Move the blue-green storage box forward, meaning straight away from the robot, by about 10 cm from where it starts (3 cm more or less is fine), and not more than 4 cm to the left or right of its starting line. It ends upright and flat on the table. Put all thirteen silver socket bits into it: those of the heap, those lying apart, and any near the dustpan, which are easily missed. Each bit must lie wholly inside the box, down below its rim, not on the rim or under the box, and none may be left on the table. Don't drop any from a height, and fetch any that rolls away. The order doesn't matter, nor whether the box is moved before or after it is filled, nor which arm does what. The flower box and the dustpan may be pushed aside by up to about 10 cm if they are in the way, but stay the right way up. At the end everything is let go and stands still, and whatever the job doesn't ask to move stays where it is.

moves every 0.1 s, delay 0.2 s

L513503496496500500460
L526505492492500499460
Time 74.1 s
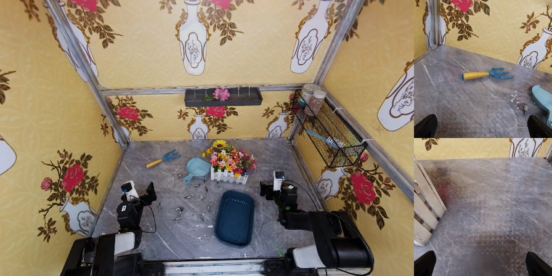C546 R583705372496543590600503503093 L423690360491515598596477512093

L536507489486500499464
L533512487480497498484
L528518487474494499492
L527521487470492500500
L526524484468492501500
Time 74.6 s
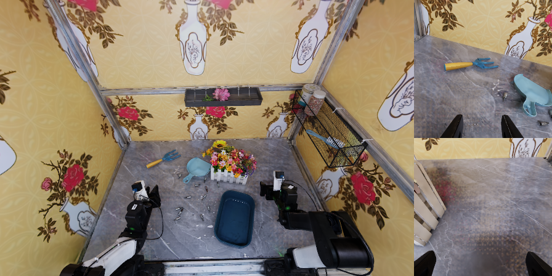C546 R583705372496543590600503503093 L439689358499526596597476508039

L524523482468492501500
L522522481468491501500
L522520480469492501500
L523517480470492501500
L524514479471493501500
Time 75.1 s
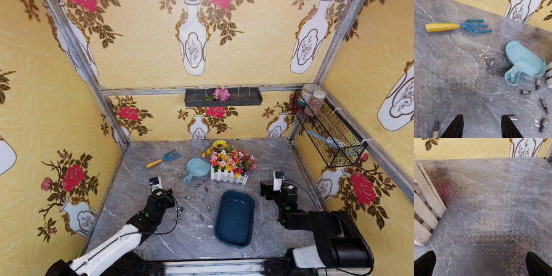C546 R583705372496543590600503503093 L455695354499559581596479517039

L525512480471494501500
L526511479471495501500
L528511478471496500500
L531511476470496499500
L532511475470497499500
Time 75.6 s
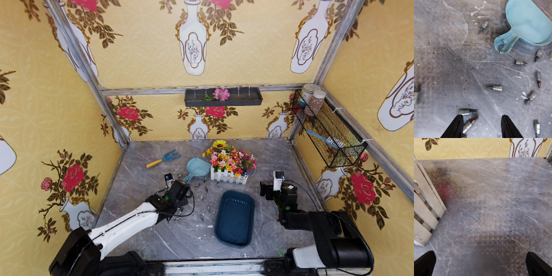C546 R583705372496543590600503503093 L469698350497583556595485526039

L534510474470497499500
L533509473471498500500
L530507473473498500500
L521505476478498501500
L516503479481498501500
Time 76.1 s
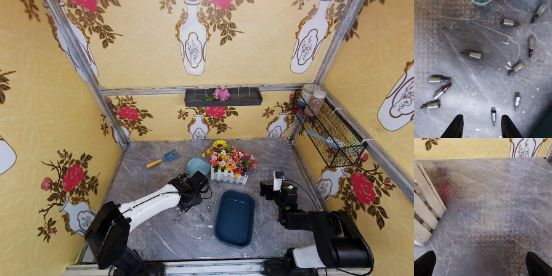C546 R583705372496543590600503503093 L484702346500595530595491531039

L513502481484498501500
L513501484486499501500
L511501485488499502500
L507500487490499502500
L505500488492499502500
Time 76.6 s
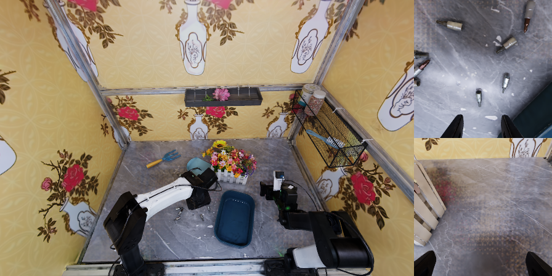C546 R583705372496543590600503503093 L493704342502599511594495534039

L504499489492499502500
L505499490493500502500
L506499491493500502500
L504500491493500503500
L502499492494500503500
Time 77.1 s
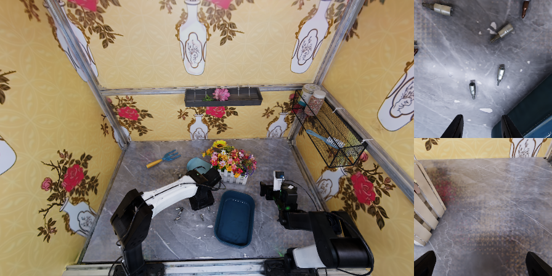C546 R583705372496543590600503503093 L496705340503600505594496534039

L499499493495500503500
L497498493496499503500
L497498493497499503500
L497498494497500503500
L497498494497500503500
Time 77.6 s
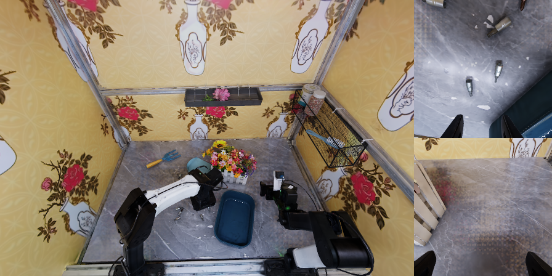C546 R583705372496543590600503503093 L497705340503600503594497534039

L497498496498500502500
L498499497
L498500498
hold
hold
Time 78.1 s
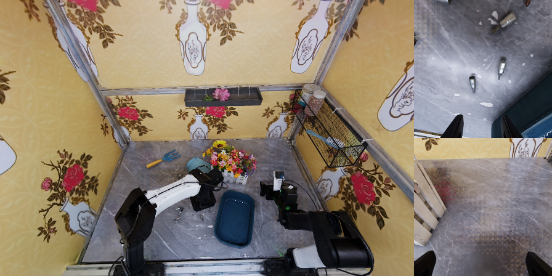C546 R583705372496543590600503503093 L497704339501600501594499534039

hold
hold
L498512498500498500500
L495523496500495500500
L493533495500494500500
L493535495500494500500
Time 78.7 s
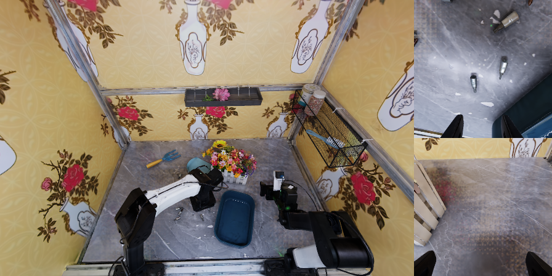C546 R583705372496543590600503503093 L496705338500600500594500535039

L498528499501495498500
L500525502502496498500
L500522502502497498500
L499520501502498498500
L498518500
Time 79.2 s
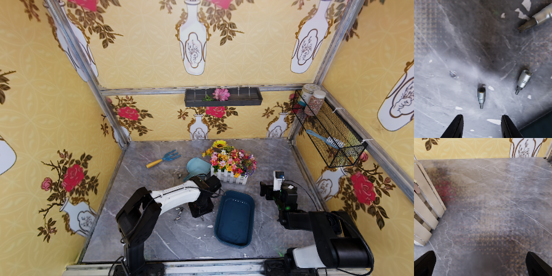C546 R583705372496543590600503503093 L494715336499600499591501541039

L498514501501498499500
L499513501
L498514500
L497515499
L496515499
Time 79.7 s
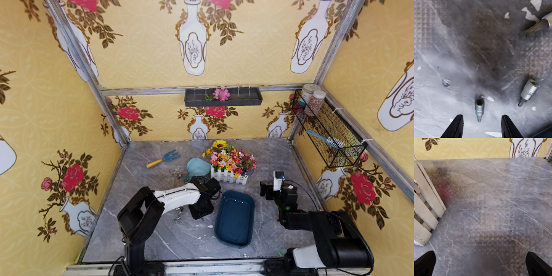C546 R583705372496543590600503503093 L494720336501600500591499542039

L497511499
L497508499
L497506499
L496506498
L496506498
